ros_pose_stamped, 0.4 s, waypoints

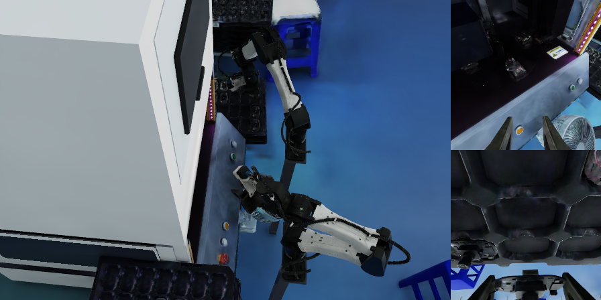R 177 -585 -140, -24 -2 -97, 6 -100 0, 69. L 208 110 214, 72 -51 -47, -58 -82 0, 32. Camera 186 736 1431, 5 -53 -85, -100 -10 0
right_pose: {position: {x: 0.1774, y: -0.5854, z: -0.1397}, orientation: {x: 0.992, y: 0.031, z: -0.120, w: 0.005}}
right_gripper: {position: 0.0688}
left_pose: {position: {x: 0.2077, y: 0.1095, z: 0.2142}, orientation: {x: 0.817, y: -0.260, z: 0.491, w: 0.157}}
left_gripper: {position: 0.0322}

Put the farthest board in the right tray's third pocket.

right_pose: {position: {x: 0.1765, y: -0.5823, z: -0.1403}, orientation: {x: 0.992, y: 0.026, z: -0.121, w: -0.001}}
right_gripper: {position: 0.0623}
left_pose: {position: {x: 0.2075, y: 0.1095, z: 0.2140}, orientation: {x: 0.816, y: -0.265, z: 0.489, w: 0.160}}
left_gripper: {position: 0.0326}
